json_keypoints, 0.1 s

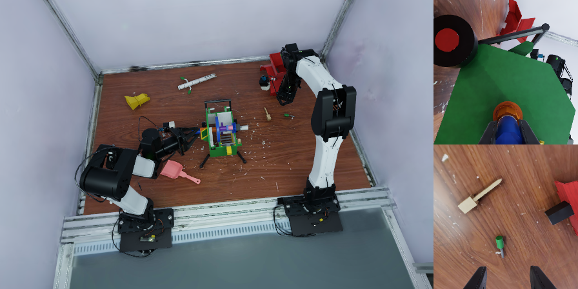R 418 -276 101, 10 -2 -99, 89 -46 10, 37. L 285 99 120, 49 -86 -15, 30 1 95, 18. Camera -199 45 936, 46 -2 -89, -9 -100 -2
{"right": {"points": [406.3, -274.0, 220.3, 392.9, -262.9, 98.2, 443.6, -289.0, 103.7]}, "left": {"points": [226.5, 202.6, 138.1, 290.8, 99.6, 138.2, 279.4, 99.4, 102.0]}}

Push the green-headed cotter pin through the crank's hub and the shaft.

{"right": {"points": [410.4, -263.9, 199.6, 379.4, -273.3, 80.5, 433.1, -294.7, 82.2]}, "left": {"points": [226.7, 202.6, 138.1, 288.1, 99.3, 129.6, 282.0, 99.2, 110.6]}}
